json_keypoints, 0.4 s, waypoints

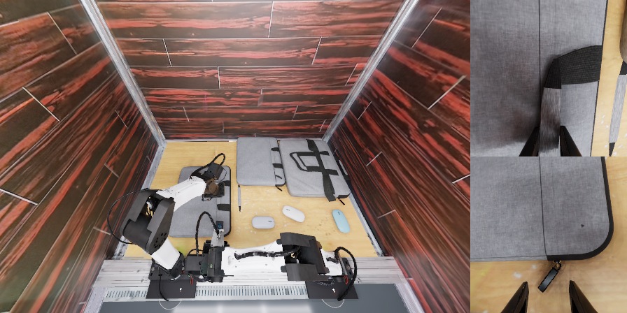R 84 148 33, 52 14 -85, -3 -98 -18, 44. L 317 149 44, 26 -17 -95, 1 -98 18, 18. Camera -46 59 801, 63 0 -78, -1 -100 -1
{"right": {"points": [21.7, 131.7, 134.8, 84.6, 179.7, 39.1, 82.6, 117.0, 27.6]}, "left": {"points": [286.4, 169.5, 157.9, 317.5, 130.2, 47.2, 317.0, 167.9, 40.3]}}

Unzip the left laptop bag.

{"right": {"points": [24.4, 132.6, 122.4, 85.6, 181.0, 25.7, 84.3, 117.8, 14.5]}, "left": {"points": [289.4, 169.7, 155.1, 323.3, 138.4, 43.9, 322.4, 158.0, 39.9]}}
